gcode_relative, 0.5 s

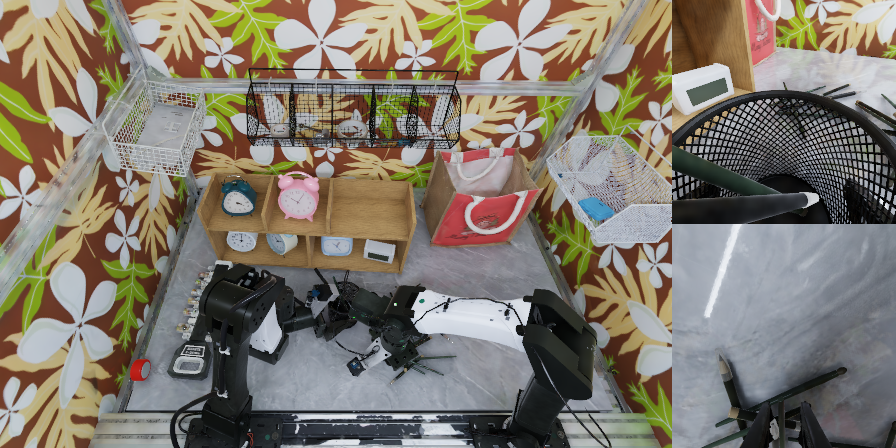R 161 -38 39, 0 -1 -100, 86 50 -1, 21. L 282 66 46, 34 -92 -19, -94 -35 1, 83. Camera -124 97 872, 64 -1 -77, 0 -100 1

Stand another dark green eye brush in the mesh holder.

T1 G91 G1 X0.4 Y0.4 Z-0.1 A0.1 B0.4 C-0.1 S6.6
T2 G91 G1 X0.0 Y0.0 Z0.0 A0.0 B0.0 C0.0 S77.5
